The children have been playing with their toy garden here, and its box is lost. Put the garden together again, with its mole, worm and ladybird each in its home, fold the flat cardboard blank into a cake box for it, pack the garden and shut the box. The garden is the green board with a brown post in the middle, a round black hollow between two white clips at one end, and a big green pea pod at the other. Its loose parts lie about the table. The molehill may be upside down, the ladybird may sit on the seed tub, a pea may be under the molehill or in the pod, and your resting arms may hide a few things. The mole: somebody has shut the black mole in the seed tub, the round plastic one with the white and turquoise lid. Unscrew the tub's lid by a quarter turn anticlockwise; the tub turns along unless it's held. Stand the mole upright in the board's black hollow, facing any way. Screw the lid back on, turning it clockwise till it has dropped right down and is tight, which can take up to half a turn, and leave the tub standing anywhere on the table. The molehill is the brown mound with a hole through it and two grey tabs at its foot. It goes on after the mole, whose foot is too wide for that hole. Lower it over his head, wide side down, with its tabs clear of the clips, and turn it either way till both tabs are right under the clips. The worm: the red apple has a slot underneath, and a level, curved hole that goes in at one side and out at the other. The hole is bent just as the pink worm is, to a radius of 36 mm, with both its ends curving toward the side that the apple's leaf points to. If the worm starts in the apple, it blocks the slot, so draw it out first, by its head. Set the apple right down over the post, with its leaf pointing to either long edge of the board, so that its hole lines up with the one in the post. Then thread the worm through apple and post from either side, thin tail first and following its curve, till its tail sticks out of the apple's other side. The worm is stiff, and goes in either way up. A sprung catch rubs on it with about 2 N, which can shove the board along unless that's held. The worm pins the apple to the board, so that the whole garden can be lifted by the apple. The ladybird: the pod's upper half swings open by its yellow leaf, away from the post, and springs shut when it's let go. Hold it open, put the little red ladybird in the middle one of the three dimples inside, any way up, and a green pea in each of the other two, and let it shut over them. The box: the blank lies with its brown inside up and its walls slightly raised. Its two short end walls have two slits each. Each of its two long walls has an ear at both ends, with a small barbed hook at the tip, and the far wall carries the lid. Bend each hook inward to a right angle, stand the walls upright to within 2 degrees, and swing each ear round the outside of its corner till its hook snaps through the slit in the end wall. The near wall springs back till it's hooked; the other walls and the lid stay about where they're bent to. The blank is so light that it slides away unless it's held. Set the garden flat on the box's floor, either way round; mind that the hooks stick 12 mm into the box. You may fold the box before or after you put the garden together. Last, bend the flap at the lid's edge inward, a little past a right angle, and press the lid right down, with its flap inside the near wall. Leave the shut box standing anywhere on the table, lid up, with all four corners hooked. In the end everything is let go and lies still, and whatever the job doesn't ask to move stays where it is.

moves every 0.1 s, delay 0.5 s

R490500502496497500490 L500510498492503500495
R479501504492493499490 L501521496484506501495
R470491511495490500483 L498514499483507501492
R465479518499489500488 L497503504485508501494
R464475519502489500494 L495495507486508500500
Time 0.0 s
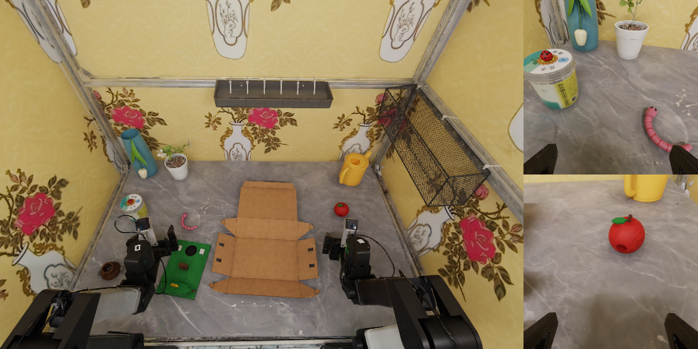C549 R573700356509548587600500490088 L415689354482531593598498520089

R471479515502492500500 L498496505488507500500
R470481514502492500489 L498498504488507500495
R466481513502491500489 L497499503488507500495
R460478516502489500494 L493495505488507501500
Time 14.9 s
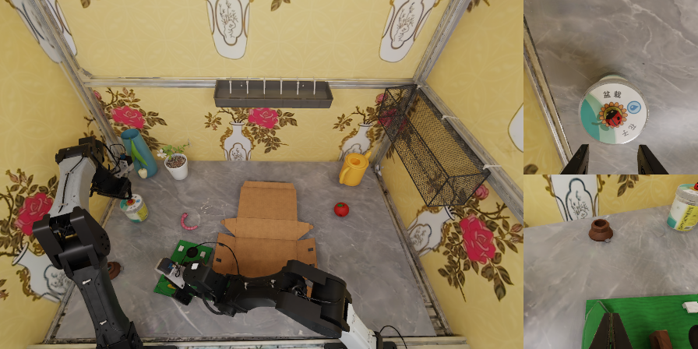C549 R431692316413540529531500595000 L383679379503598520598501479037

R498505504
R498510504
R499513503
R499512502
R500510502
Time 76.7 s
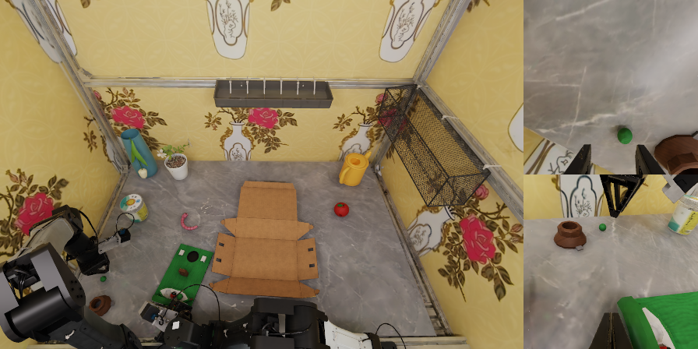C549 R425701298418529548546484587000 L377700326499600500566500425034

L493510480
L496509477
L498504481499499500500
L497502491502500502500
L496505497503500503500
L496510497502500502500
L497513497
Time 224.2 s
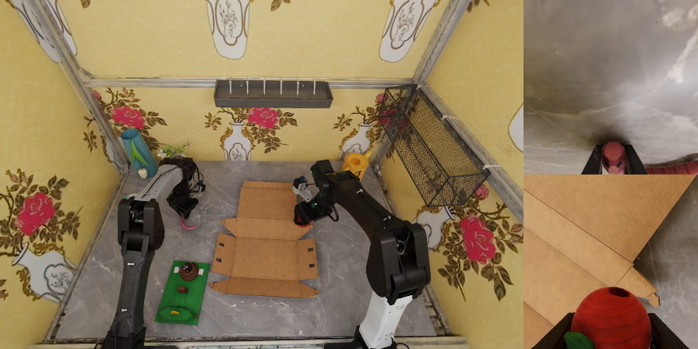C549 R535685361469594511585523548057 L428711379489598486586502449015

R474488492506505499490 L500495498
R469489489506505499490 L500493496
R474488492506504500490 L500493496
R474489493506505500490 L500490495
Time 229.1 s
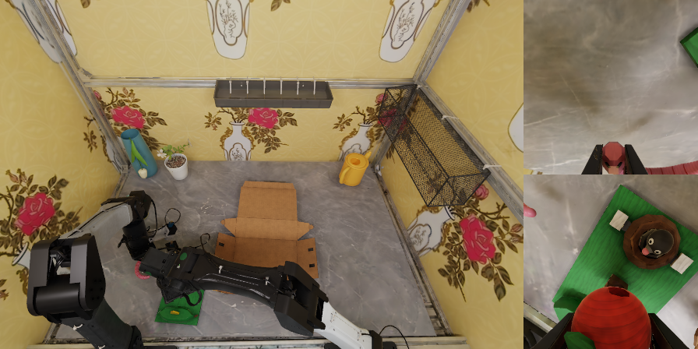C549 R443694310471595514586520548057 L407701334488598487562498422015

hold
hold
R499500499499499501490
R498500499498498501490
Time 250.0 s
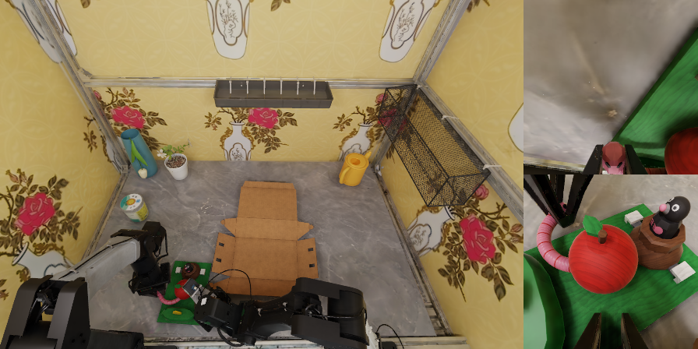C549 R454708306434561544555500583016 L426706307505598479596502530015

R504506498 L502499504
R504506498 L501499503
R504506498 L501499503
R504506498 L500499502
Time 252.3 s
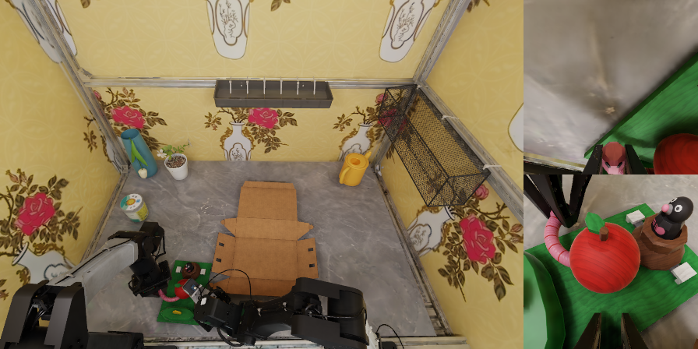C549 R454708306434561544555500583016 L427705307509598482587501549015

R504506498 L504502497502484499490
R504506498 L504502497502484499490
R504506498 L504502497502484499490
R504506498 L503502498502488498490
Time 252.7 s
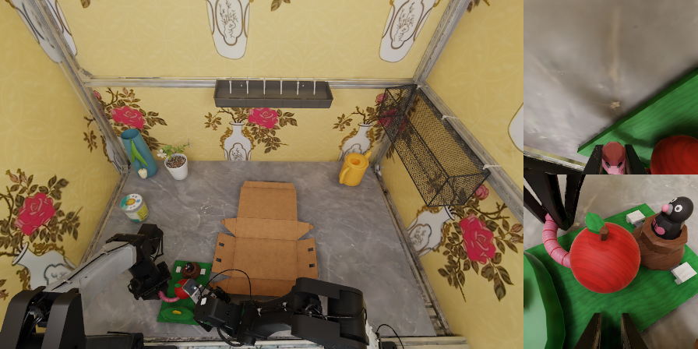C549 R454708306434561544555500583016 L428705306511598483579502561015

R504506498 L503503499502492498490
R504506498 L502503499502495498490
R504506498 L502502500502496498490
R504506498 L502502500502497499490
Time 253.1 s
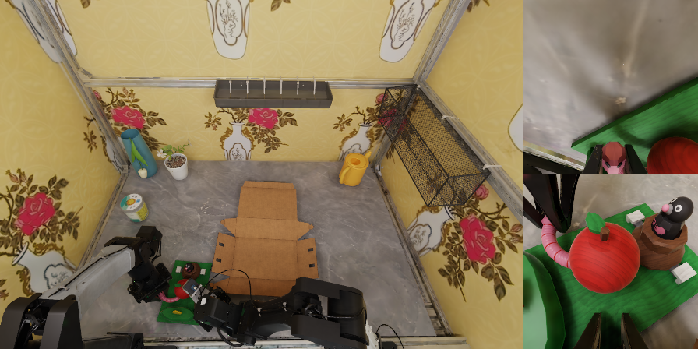C549 R454708306434561544555500583016 L429705305512598485570502571015

R504506498 L502502500502497499490
R504506498 L501502500502497499490
R504506498 L501502499
R504506498 L501502500
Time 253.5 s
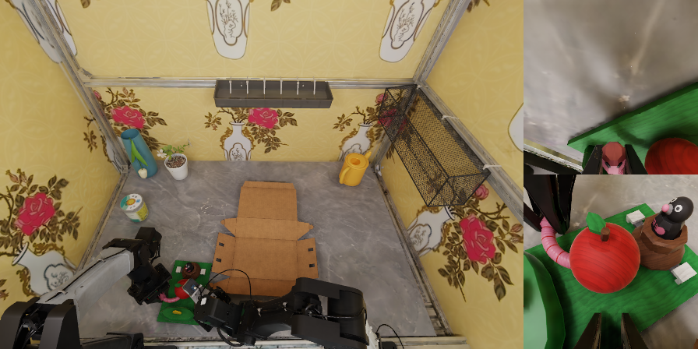C549 R454708306434561544555500583016 L429705305513598486567502574015

R504506498
R504506498
R504506498
R504506498
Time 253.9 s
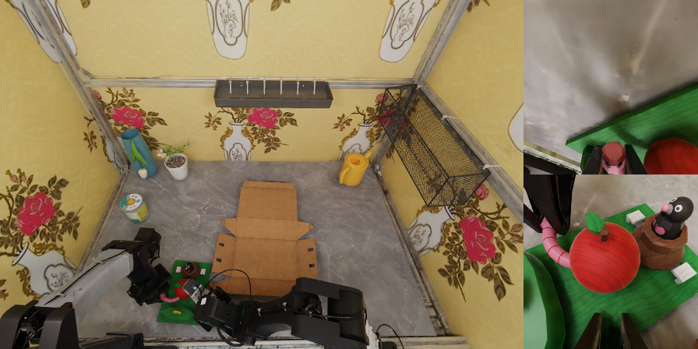C549 R454708306434561544555500583016 L429705305514598487565500576015

R504506498
R504506498
R504506498
R504506498 L501500501500496500490
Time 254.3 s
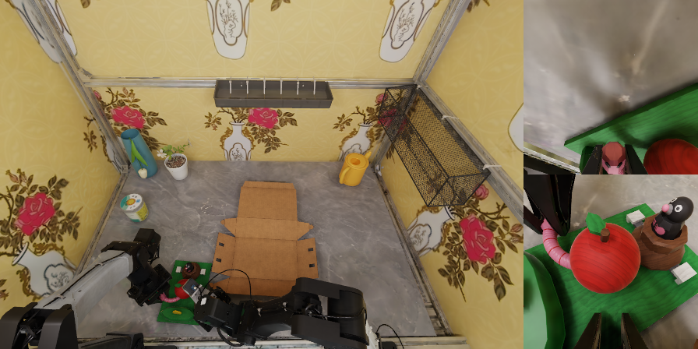C549 R454708306434561544555500583016 L429706305514598488565500576015

R504506498 L502500502500491501490
R504506498 L503500501501488501490
R504506498 L504500500501487501490
R504506498 L503499499501487502490
R504506498 L503499500501487502490
R504506498 L503499499500487502490
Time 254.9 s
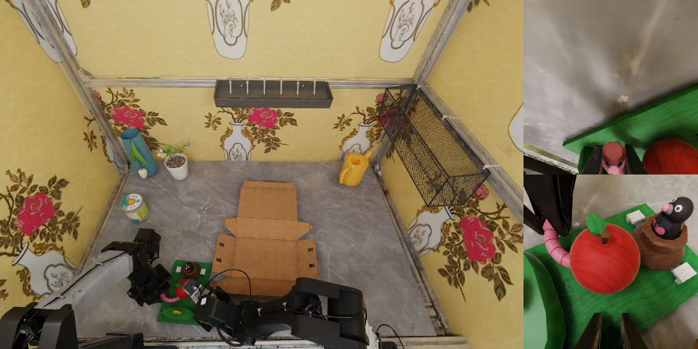C549 R454708306434561544555500583016 L430706305515598488562500578015

R504506498 L502500499500486502490
R504506498 L502500499500486502490
R504506498 L502500498500486501490
R504506498 L502499498501486502490
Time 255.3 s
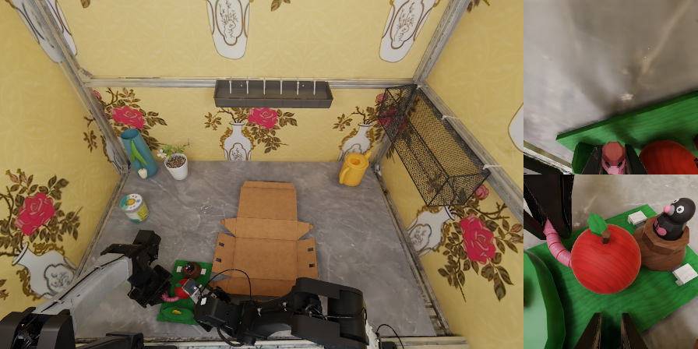C549 R454708306434561544555500583016 L431706305517598491551500586015

R504506498 L502499498500486502490
R504506498 L502499498500486502490
R504506498 L502500499500487502490
R504506498 L501500498500491502490
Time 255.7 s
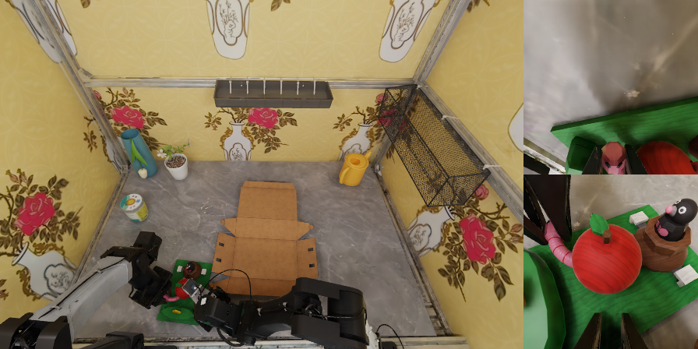C549 R454708306434561544555500583016 L432706304518598493539500592015

R504506498 L500500498500495502490
R504506498
R504506498 L499500499
R504506498 L498500499
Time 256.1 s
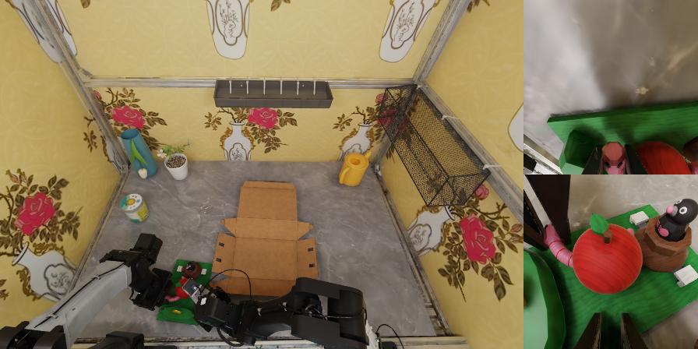C549 R454708306434561544555500583016 L433706304519598496525500597015

R504506498 L498500499
R504506498 L498500499
R504506498 L498500499
R504506498 L499500499
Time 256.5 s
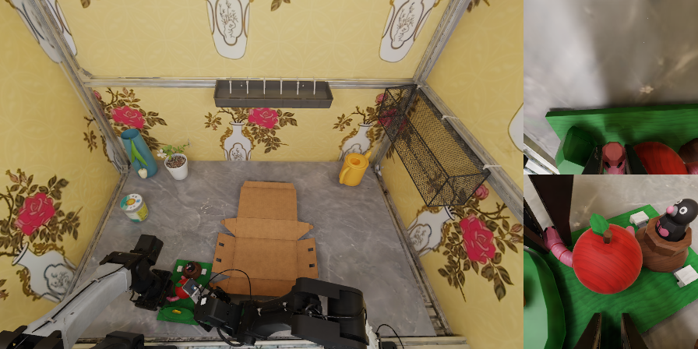C549 R454708306434561544555500583016 L433706304519598496520500598015

R504506498 L499500498
R504506498
R504506498
R504506498
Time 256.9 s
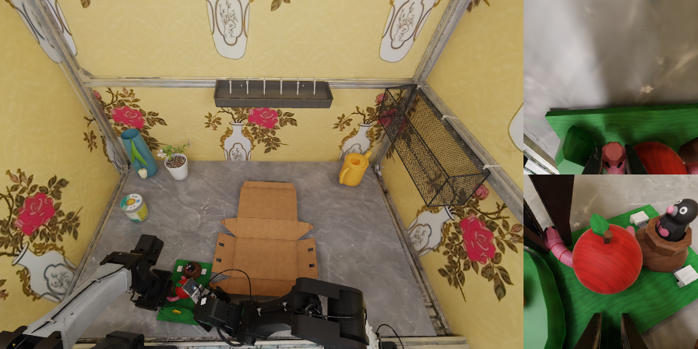C549 R454708306434561544555500583016 L433706304518598497521499598015

R504505498
R504506498
R504506498 L499500498500500500514
R504506498 L499500499500500500508
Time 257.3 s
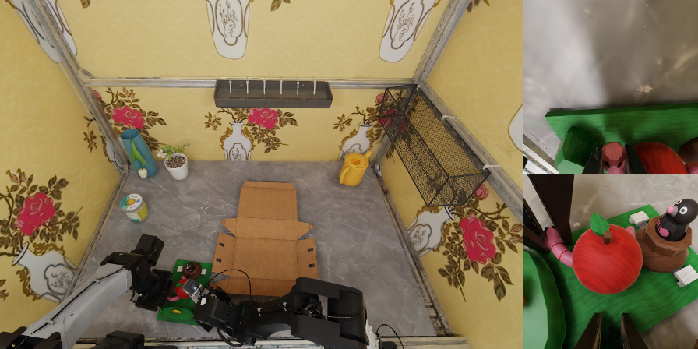C549 R454708306434561544555500583016 L433706304518598497521499598015

R504506498 L499500499500500500506
R504506498 L499501496
R504506498 L499501496
R504506498 L500501496
R504506498 L500501497
R508499498499500495500 L498492490495501501500
R512492497498500492500 L496483484492501501500
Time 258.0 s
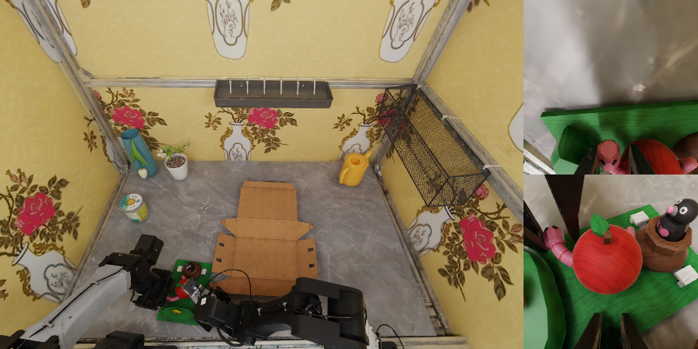C549 R454708306434561544555500583016 L433705305518598499521497598023

R510472497499500493500 L495468487493501501500
R508451499500500496500 L496455495497501501500
R511440504501497498500 L497457501502506502505
R511430510502493502500 L497466502504512503505
R499429514504495510500 L497481498502511503500
R487433517506498515500 L497490497500508503500
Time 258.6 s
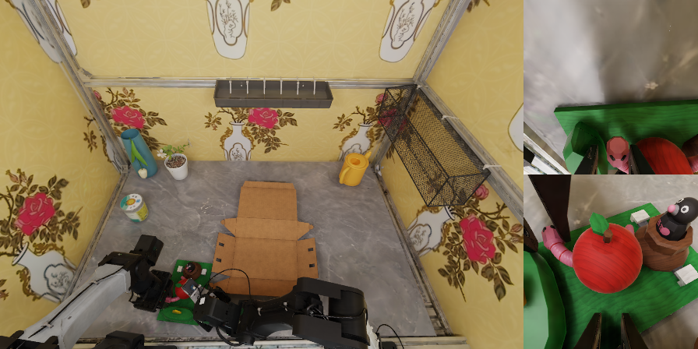C549 R455708305437566541554499584016 L433702302517598495522502598023

R490437521507498516500 L500491499502510503505
R499435527507497515500 L502489502504514503505
R495433528508499517500 L502490503504511503500
R499431529508498517500 L502489504505512503500
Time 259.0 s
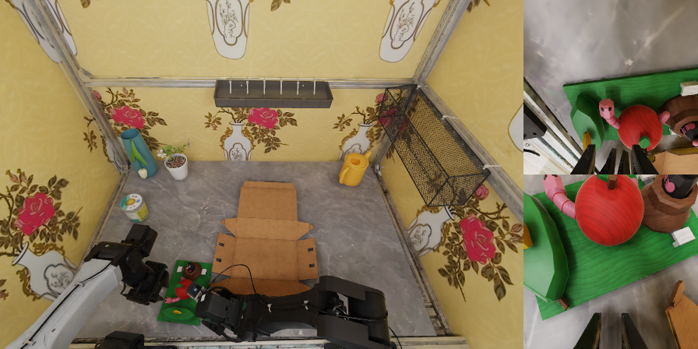C549 R466705302448580531547496588016 L432691304516599498527497596027

R505439528508496515495 L502490504505513503506
R513442531507495513495 L503489505506516504506
R518442535508495512500 L503489506507517504500
R518444535509494512500 L503490505507518504506
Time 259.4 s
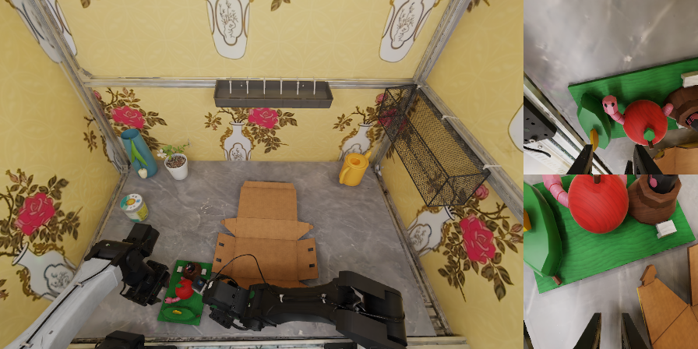C549 R471700305449582527543497590016 L433690304514599498537497593031

R519448533509492511500 L502491506507518504506
R520451533510492510500 L503491506508518504500
R521454534510492509500 L503491507508518504506
R521455534511491509500 L504491508509518504506
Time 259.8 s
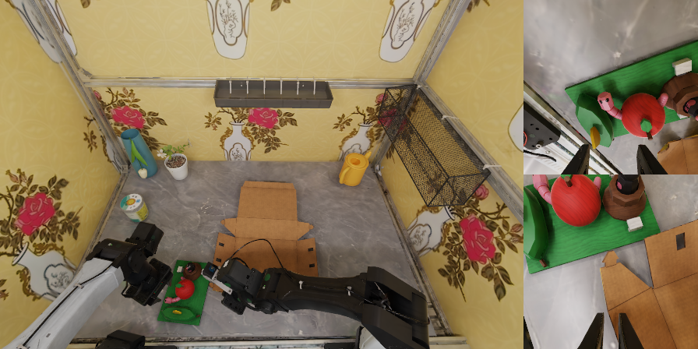C549 R480695311450584522540500592011 L434689304511599500549494587037

R521455536512491509500 L504492509509518504500
R520454539514491509500 L505492510509518504505
R519453541516490510500 L505493511509518504505
R519453543517490509500 L505493511509518503500
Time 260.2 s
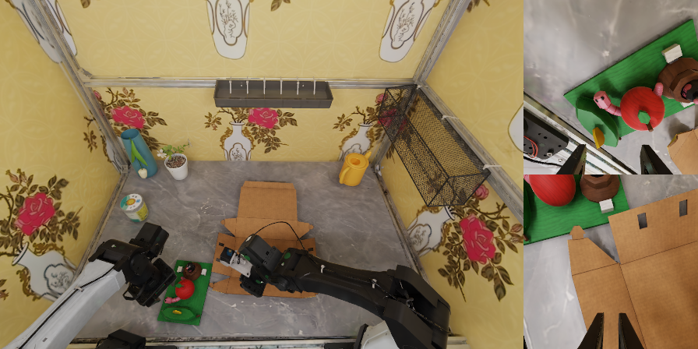C549 R492692317451586514534504594011 L436688304508600502564493577044

R521457544517490508500 L505494511509518503506
R521460544517490507500 L505495511509518503506
R523466544517490505500 L506496510509518503500
R513471536516492505500 L504496509508513502500
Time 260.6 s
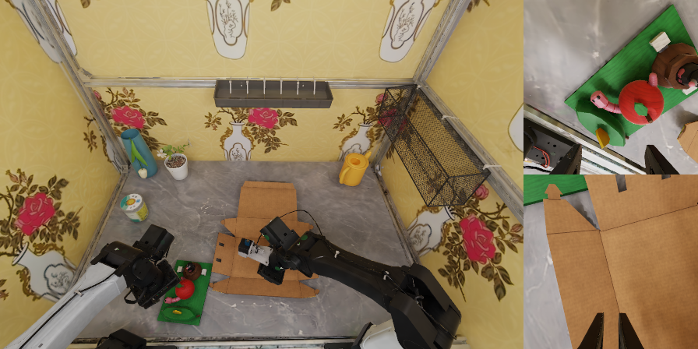C549 R505692323454589506529509595011 L437688304505600505577493564051

R514475538516493503500 L504498508507513503506
R518476542517493503500 L503500507507514503506
R524477548517494502500 L504501506507516504500
R521477546518495502500 L503501506506513503500
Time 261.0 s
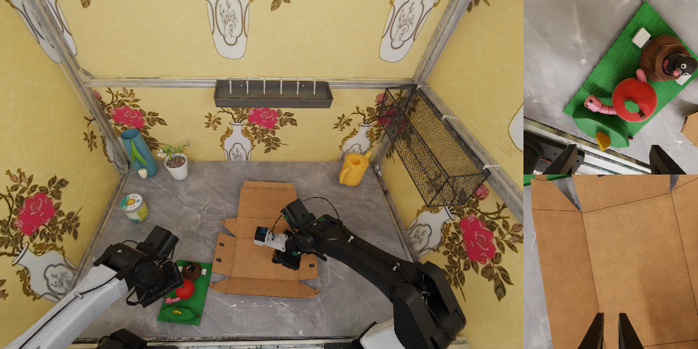C549 R516688331453588502523509597011 L438687305504599510587492549057

R521480544518494501495 L504500507507513503506
R523482544517494500495 L505501507507514503506
R529485548517494499500 L505502506508516503500
R525484546517495499500 L504501507507513502500
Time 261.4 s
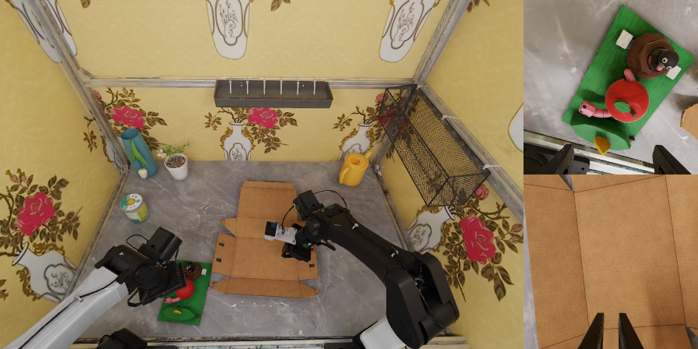C549 R524689336454589498518511598011 L440687306503599514593492537062

R525487544517494498500 L504502507507514502505
R527490545517494497500 L506502508507515503505
R533493548516494496500 L507504507508516503500
R530492545517496496500 L506502507507513502500
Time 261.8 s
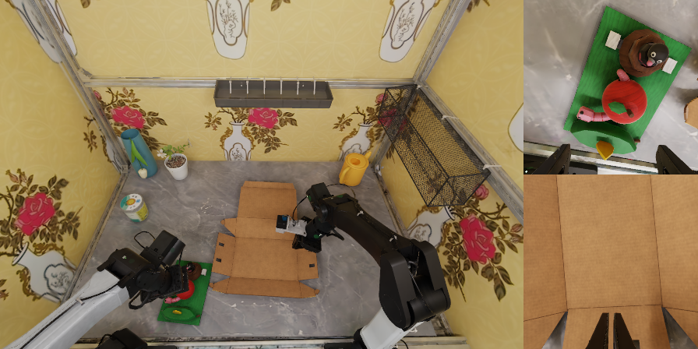C549 R532691343456590496515512598003 L441688306503599517597493524067

R527493541517495496496 L505502508507512502506
R523493537517495495500 L505502509507511501506
R522494539517496494500 L505503508507510501500
R522493539517497494500 L504502507506509501500
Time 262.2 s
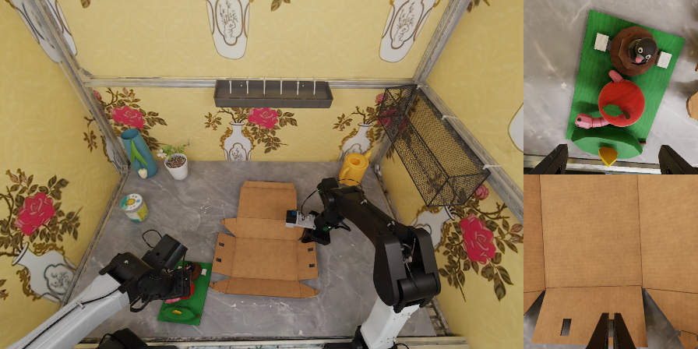C549 R541694349457590493511513599003 L442690306503598520599495510072

R521492537517498494500 L505500508506508501500
R519490536517498494500 L505500508506507500500
R517489534516498494500 L504500507505506500500
R516488535516499494500 L504500506505505500500
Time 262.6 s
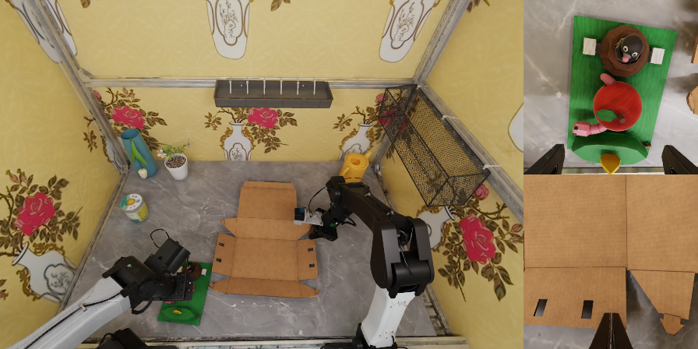C549 R546698353457590491507513599000 L443692307503597522600497500077

R516488534516499494500 L504499507505505500500
R515487532516500495500 L504499507505504500500
R515487532516500495500 L503499506504503500500
R515487532515501495500 L502499504503502500500
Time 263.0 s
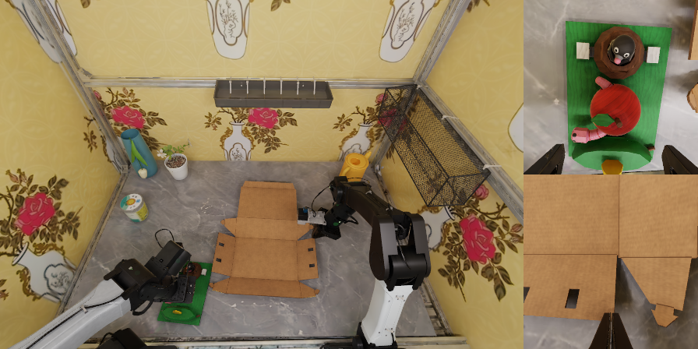C549 R549701355458590491505513599000 L443693307503597524600498493077

R513486532515501495500 L502499504503502500500
R512485531515501495500 L502499504503501500500
R511484530516500495500 L502498505503501500500
R511484529516500495500 L503498505504501499500
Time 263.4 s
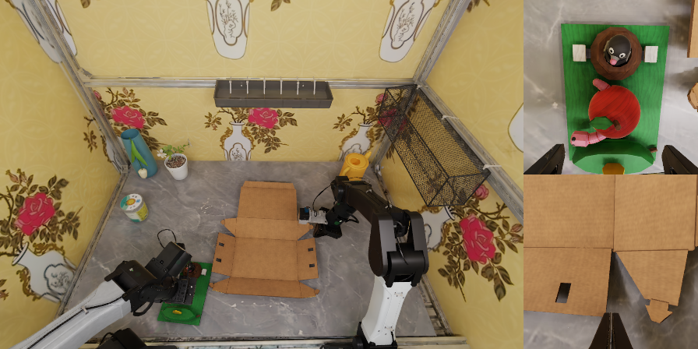C549 R551702356459591490504512599000 L443694307504597525600499490077

R511484529516500495500 L503498505504501499500
R509485527515501496500 L502498505503501499500
R506486523513501497500 L502497505
R503488516510500498500 L502498504
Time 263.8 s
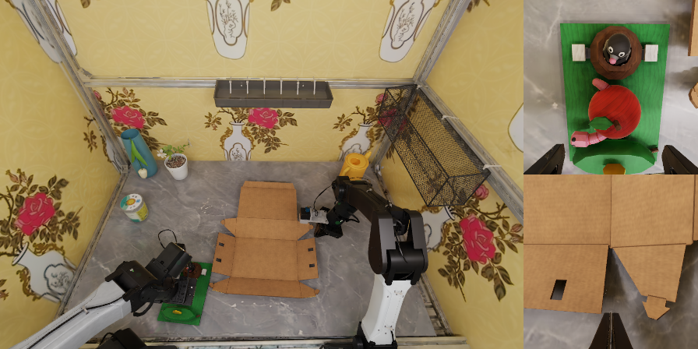C549 R552703357459591490504513599000 L443694307503597524599499490077

R501490511507500499500 L501498503
R500495505503500500500 L501498502
hold
hold
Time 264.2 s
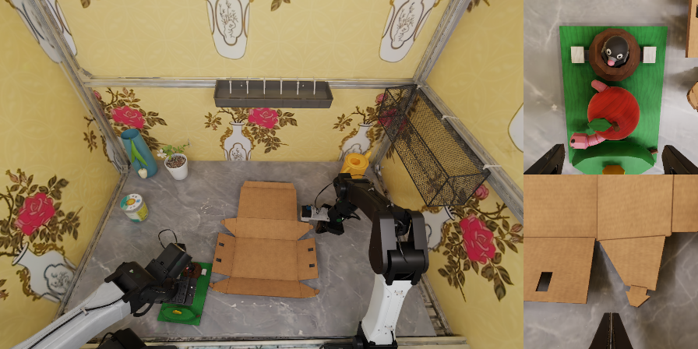C549 R554701361462592497505505600000 L444694307504596526599499489077

hold
R499501498
hold
hold
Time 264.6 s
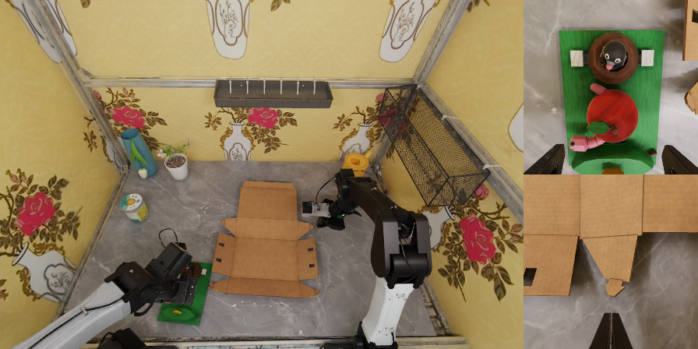C549 R554699364463593503505498600000 L444694308504596527599499488077

hold
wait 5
L503506505502500499500
L506512511504500498500
L506523513504500499500
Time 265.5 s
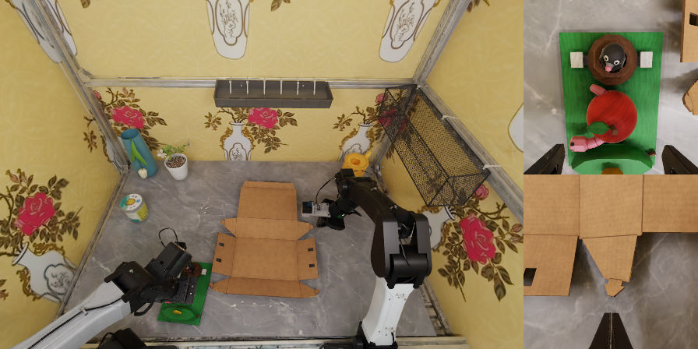C549 R554699364463593503505499600000 L444693308505596527599499488077

L503534512
L499534506500500501500
L497528503499500501500
L497518502
L497513501
L497510499499500500500
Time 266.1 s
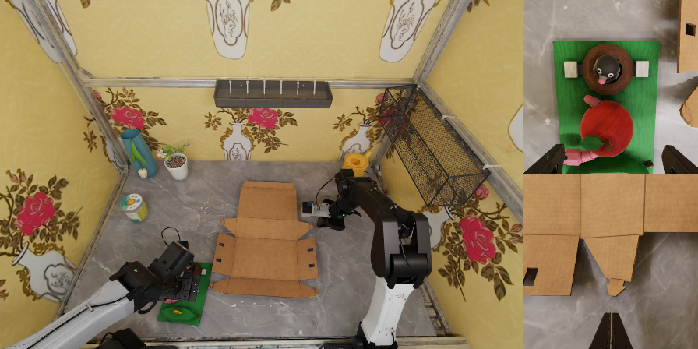C549 R554699364463593503505499600000 L446698311505596529599498488077

L497509497
L498508496
L498507496
L498507495499500501463
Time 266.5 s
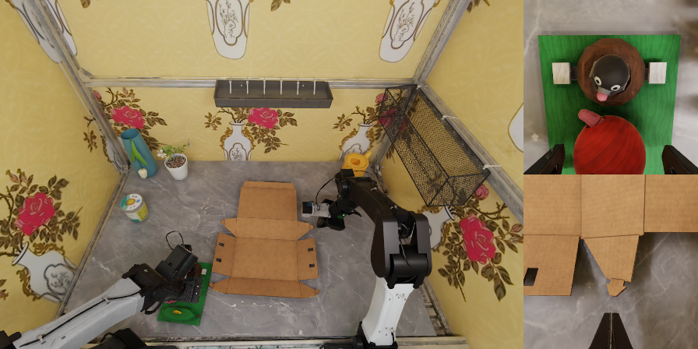C549 R554699364463593503505499600000 L445704312504596528599499488077

L498507495499500501463
L498506496499500501480
L498506496498500500484
L498506496498500500484
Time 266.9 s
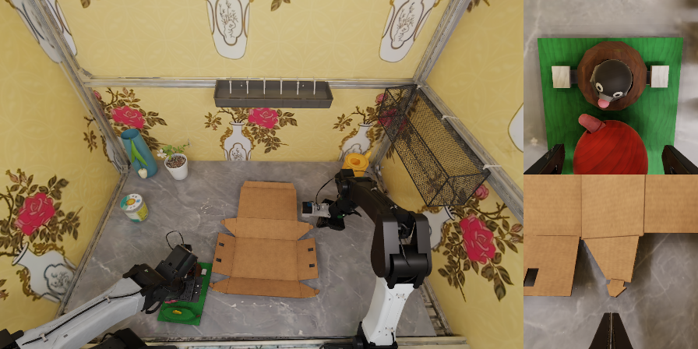C549 R554699364463593503505499600000 L445704312504596528599499489077

L498506496498500500484
L499506496
L499506496
L499506495
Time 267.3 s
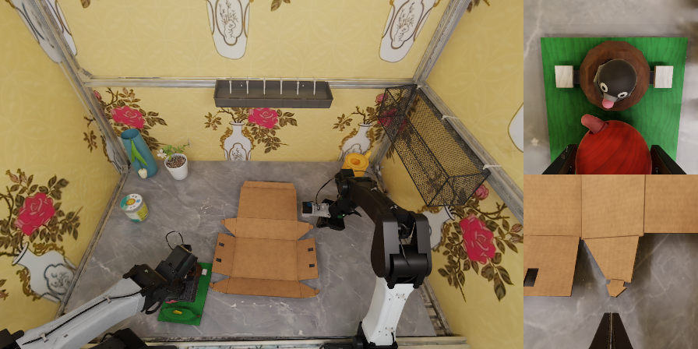C549 R554699364463593503505499600000 L445705312503596529599500489057

L499506496
L494502492497501501490
L489497489495502502490
L488486490496501502490
L488474492497500502490
L493463496
L498454502
L503460506503501498490
L504469507505501497490
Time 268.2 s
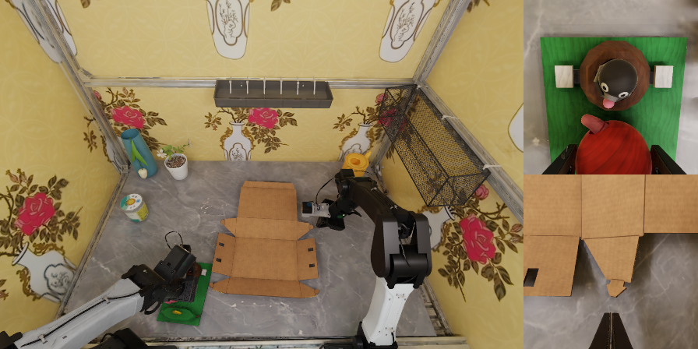C549 R554699364463593503505499600000 L443705311503596527599500489057

L503481504504501497490
L502485503503500498490
L504485506504500497490
L505485507504500497490
